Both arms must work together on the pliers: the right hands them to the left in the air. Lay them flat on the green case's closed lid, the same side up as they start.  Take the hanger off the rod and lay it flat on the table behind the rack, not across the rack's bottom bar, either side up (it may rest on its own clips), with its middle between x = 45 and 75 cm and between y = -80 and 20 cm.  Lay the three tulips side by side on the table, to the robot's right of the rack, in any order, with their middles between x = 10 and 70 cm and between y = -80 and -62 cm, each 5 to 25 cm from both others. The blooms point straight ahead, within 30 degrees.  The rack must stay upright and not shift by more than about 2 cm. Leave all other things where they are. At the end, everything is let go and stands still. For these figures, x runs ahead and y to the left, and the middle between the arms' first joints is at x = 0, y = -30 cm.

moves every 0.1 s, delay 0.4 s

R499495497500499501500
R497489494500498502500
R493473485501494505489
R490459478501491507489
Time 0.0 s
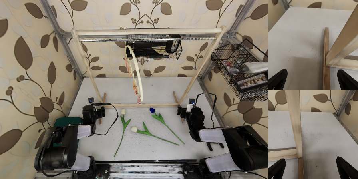C551 R591679359517535592598490485093 L429686359486553584599503514093

R483449471500487511485
R478450468497485513490
R467453470493482514489
R459454473492480515494
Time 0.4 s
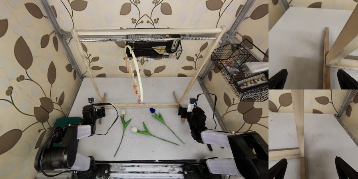C551 R589673357513533594599492489085 L429686359486553584599503514093

R452458476491478516494
R446459477491477517500
R445456478493477517495
R445450478495478518500
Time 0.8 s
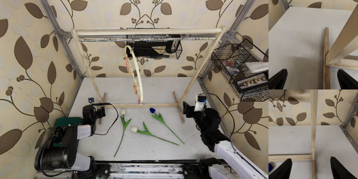C551 R584650349496526597600504503069 L429686359486553584599503514093

R446445479497478519495
R446442480497479519500
R447441481498479519494
R447440481498479518500
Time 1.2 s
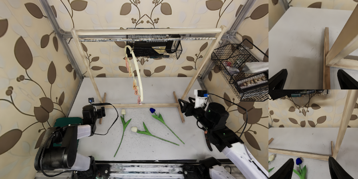C551 R567635343470527592595519525063 L429686359486553584599503514093

R452445482498481517500
R456448483499482516500
R467456485499486513500
R474461488500489511500
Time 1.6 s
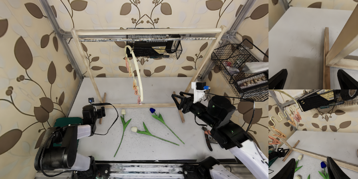C551 R552617338448519583584533544057 L429686359486553584599503514093

R482469491500492509500
R486474492501494508500
R491479494501496506500
R493480494502497505500
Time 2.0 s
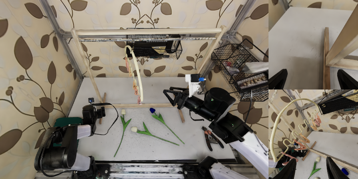C551 R536603334430512571567545558055 L429686359486553584599503514093

R496480496503498505500
R498482496503498504500
R499483497503499504500
R499483497503499504500
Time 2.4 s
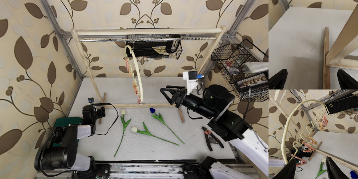C551 R532600333426511567562550561055 L429686359486553584599503514093

R500484497503499504500
R499483497503499504500
R500485497503499503500
R500489498502500502500
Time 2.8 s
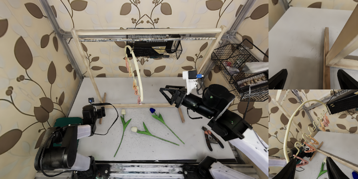C551 R532599333425510566561550561055 L429686359486553584599503514093

R499496499
hold
hold
hold
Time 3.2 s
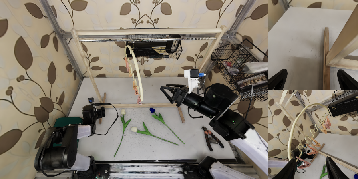C551 R532595332425507566559550563055 L429686359486553584599503514093

hold
hold
hold
hold
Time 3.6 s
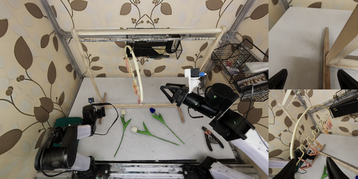C551 R531594332424506565558551563055 L429686359486553584599503514093

R501502501
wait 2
R496500500498501497495
R491497499496501495495
R478491497491502489500
R469488495486503483500
R465490494482504478500
R469501495479507474500
R476519502480508474494
R480531508482508476494
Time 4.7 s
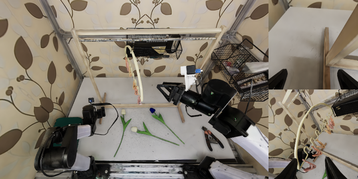C551 R525590331424511563559551563050 L429686359486553584599503514093

R487542515486507480493
R487541518490505486500
R491534515493504491500
R492522513496502495500
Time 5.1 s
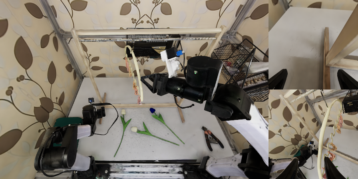C551 R509580330427530561567548557046 L429686359486553584599503514093

R495513510498502497500
R497509508
R499505506
R501502505
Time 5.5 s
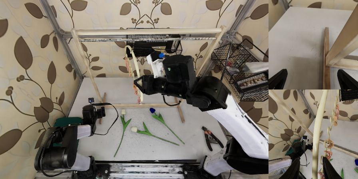C551 R504590335434545560575544549041 L429686359486553584599503514093

R501502504
R500502504
R501502504
R501502505
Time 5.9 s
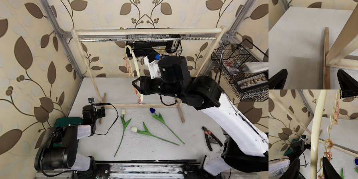C551 R502593336435547560576543549041 L429686359486553584599503514093

R500502504
R499502503
R500501502
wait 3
R502500501500500501484
R503500501500500501484
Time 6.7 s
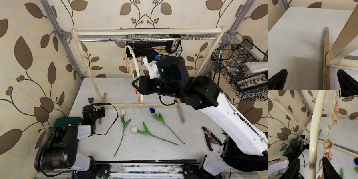C551 R502593336436548560577542548041 L429686359486553584599503514093

R503501501500500500467
R502501499500500500475
R502500497500499500492
R502500498500499500492
R502500497500499500492
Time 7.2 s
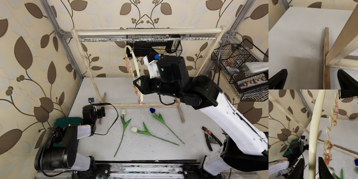C551 R502593337436547561577543548025 L429686359486553584599503514093

R500501502504499502492
R497503505508499504492
R494507513514500507492
R491510518519500509492
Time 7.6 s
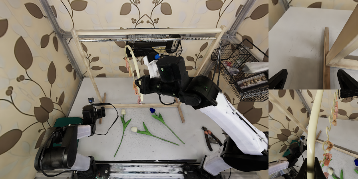C551 R502593337436547561577543548009 L429686359486553584599503514093

R490511524523501508492
R490511528526501507492
R490510532527501506492
R490509533528501506492
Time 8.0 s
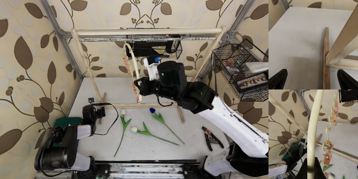C551 R501596340434538564574543551009 L429686359486553584599503514093

R490506534528501506492
R488504536528501506492
R486502536529501506492
R487500536530500506492
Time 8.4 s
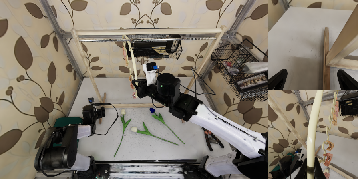C551 R499602347432520571572536559009 L429686359486553584599503514093

R488498536530500506492
R496496545532506505492
R499492545531506506493
R496489539529504507493
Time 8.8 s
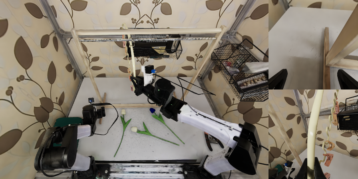C551 R495606358432494573570524568009 L429686359486553584599503514093

R497490525520502505493
R498488521519502504493
R498488519517502504493
R497488518516502504493
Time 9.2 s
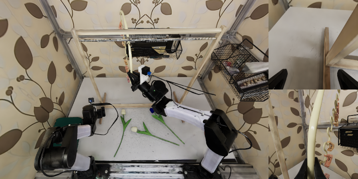C551 R492607371434470568570507571009 L429686359486553584599503514093

R504485520516505504493
R510484522515507504493
R513485520513508503493
R507484511512505503493
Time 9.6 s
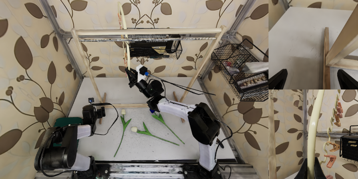C551 R488607376433456560567499574009 L429686359486553584599503514093

R503486505510503503493
R502486504510503503493
R502487503510503503493
R500487500510502502493
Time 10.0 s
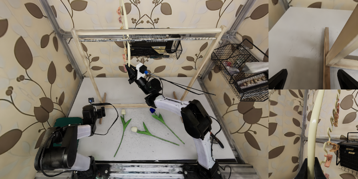C551 R489605381436449558570493571009 L429686359486553584599503514093

R499487499510501502493
R499488499510501502493
R500488499510501502493
R499490499509501502493
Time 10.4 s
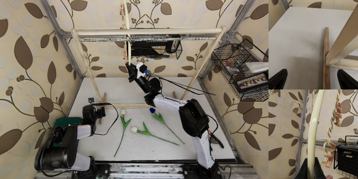C551 R489604384438445556571491569009 L429686359486553584599503514093

R499491499509501501493
R499491499509501501493
R499491498509501501493
R499492497509501502493
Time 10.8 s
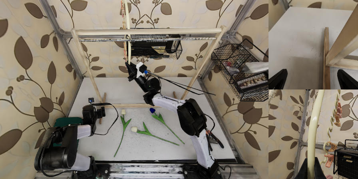C551 R489602384439441553572488568009 L429686359486553584599503514093

R498493497509501502493
R498494497509501501493
R498494497509501501493
R498494496509501501493
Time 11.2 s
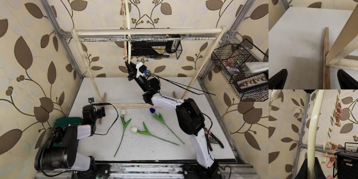C551 R489601384440438551572486568009 L429686359486553584599503514093

R499493496509501502493
R499494497508501501493
R499495498506501501493
R499496498505501500493
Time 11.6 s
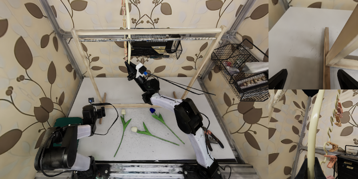C551 R489601384441435548572484567009 L429686359486553584599503514093

R499497499504501500493
R499498500503501500493
hold
hold
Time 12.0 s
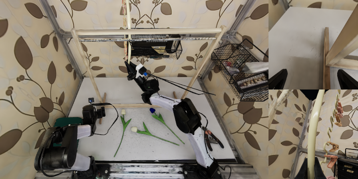C551 R489600383442432545573482566009 L429686359486553584599503514093

hold
hold
hold
hold
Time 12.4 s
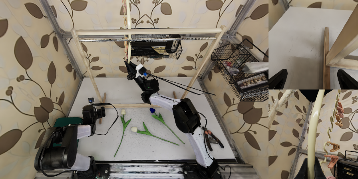C551 R488599383442431543573480565009 L429686359486553584599503514093

R500506498
R499513496
R496528493497500499493
R492545491494500498493
R496551491493499493493
R501546490495498489493
R512541487498496481493
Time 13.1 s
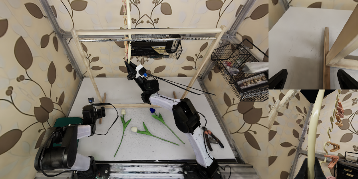C551 R489599382443430542573479565009 L429686359486553584599503514093

R519543489495494472493
R530537488498493467493
R534536489497493464493
R533540487498492463493
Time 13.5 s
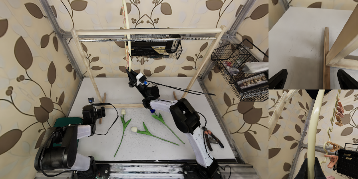C551 R489611379440433543573476564009 L429686359486553584599503514093

R531542483498491462493
R528542477500490461493
R528541473501489461493
R528543472501488461493
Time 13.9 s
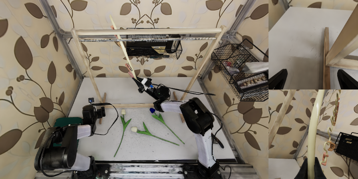C551 R500627378419460543558456569009 L429686359486553584599503514093

R529547472499488461493
R530553472497489461493
R531553472497489460493
R532548471497488461493
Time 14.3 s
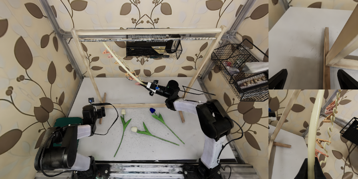C551 R510639376409490539537441571009 L429686359486553584599503514093

R533543469498488462493
R532536468498490467493
R529533467497491472493
R528528457497493480493
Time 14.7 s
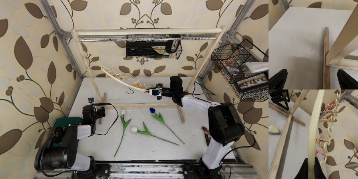C551 R521655373410530532503432573009 L429686359486553584599503514093

R528521451497494488493
R527515444498496495493
R524512442498497499493
R521511449499497501493
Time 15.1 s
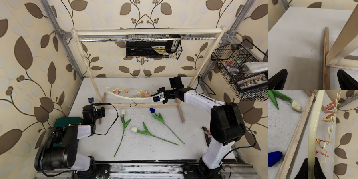C551 R530668368423559526475435572009 L429686359486553584599503514093

R518510456500497503493
R516513474499498503493
R512516486499498504493
R499512501498497504493
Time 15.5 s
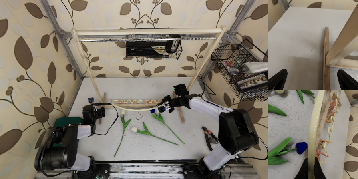C551 R540675354429567523467440573009 L429686359486553584599503514093

R488512508496497505493
R474512511493496505493
R465506514493497505493
R458503515492498505493
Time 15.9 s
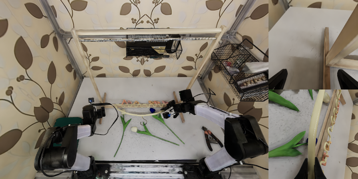C551 R546679349430567526467438571009 L429686359486553584599503514093

R458503517492499504493
R469505525491501504493
R480508532491502503493
R488510540492502502493
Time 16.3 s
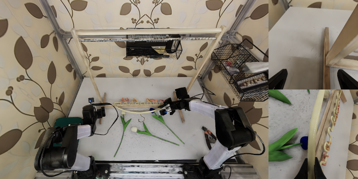C551 R541684358429566524465437570009 L429686359486553584599503514093

R490512543492502502493
R492515545495503502493
R494516547497504502493
R493518547499504501493
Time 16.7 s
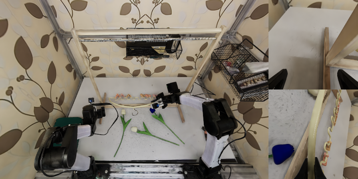C551 R531685371428565524466436569009 L429686359486553584599503514093

R491517549501505501493
R491517539503505501493
R493519529504505502493
R494518516504504502493
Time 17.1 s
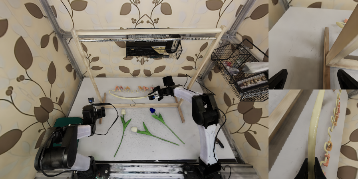C551 R528688389428564528467434567009 L429686359486553584599503514093

R493515511505503502493
R493508506504502503493
R493505502503501503493
R494506497499501503493
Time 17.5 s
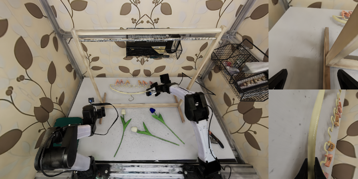C551 R526693405430562536469428562009 L429686359486553584599503514093

R495509493496500503493
R495511491495500502493
R496512490494500502493
R495512489494500502493
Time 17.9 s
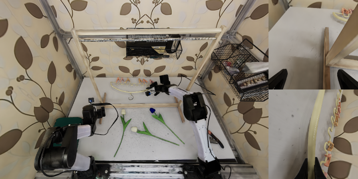C551 R526695410432558544471423556009 L429686359486553584599503514093

R496511490494500502493
R495506492496499502493
R495502495498499502493
R495499496
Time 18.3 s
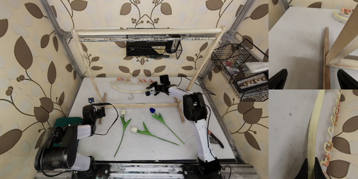C551 R526695411432557545471422555009 L429686359486553584599503514093

R496498497
R497498498
R498497499
R499498499
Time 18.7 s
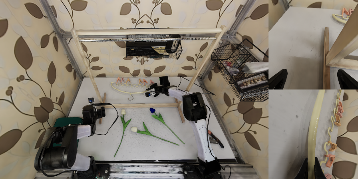C551 R526698409432559544473424559009 L429686359486553584599503514093

hold
hold
hold
R500498501
